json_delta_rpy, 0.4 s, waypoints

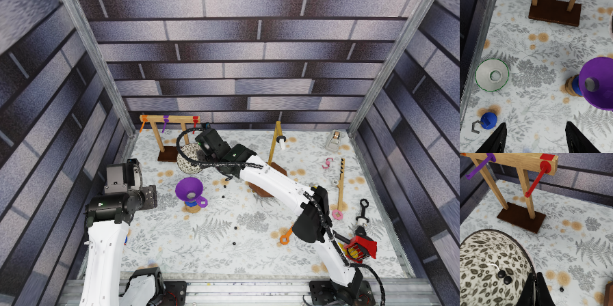R 415 146 231, 68 36 -63, 40 -91 -9, 5. L 240 334 230, 57 8 -82, 13 -99 0, 60. Camera -120 59 893, 63 0 -78, 0 -100 0

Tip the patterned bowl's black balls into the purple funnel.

{"right": {"position": {"x": 0.0, "y": -1.6, "z": 2.7}, "rotation": {"roll": 0.1, "pitch": -0.2, "yaw": -0.1}, "grip": 0.00}, "left": {"position": {"x": -1.1, "y": -0.3, "z": -0.7}, "rotation": {"roll": 0.3, "pitch": 0.3, "yaw": -0.2}, "grip": 0.65}}
